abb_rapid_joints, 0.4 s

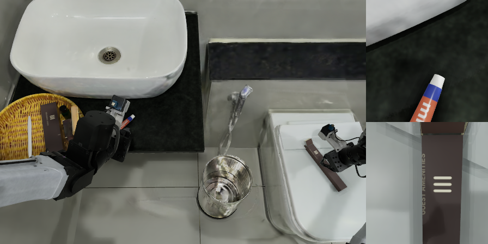R joints -35 162 91 -14 -16 -62, 376 -520 -246, 23 17 -96, 46 -89 -5, 42. L joints -30 93 31 21 -13 0, 347 152 38, 75 -17 -64, -34 -93 -15, 35. Camera 0 -2 701, 49 -1 -87, 0 -100 1
T_ROB_R: MoveAbsJ [-35.4,162.0,90.8,-13.7,-15.8,-61.9], vmax, fine, tool0;
T_ROB_R: g_MoveTo 41.9;
T_ROB_L: MoveAbsJ [-30.3,93.0,30.5,21.0,-13.3,-0.4], vmax, fine, tool0;
T_ROB_L: g_MoveTo 35.0;

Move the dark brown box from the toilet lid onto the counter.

T_ROB_R: MoveAbsJ [-35.8,166.1,94.1,-12.8,-12.9,-62.7], vmax, fine, tool0;
T_ROB_R: g_MoveTo 40.9;
T_ROB_L: MoveAbsJ [-28.9,100.3,33.0,30.5,-10.9,0.6], vmax, fine, tool0;
T_ROB_L: g_MoveTo 34.9;
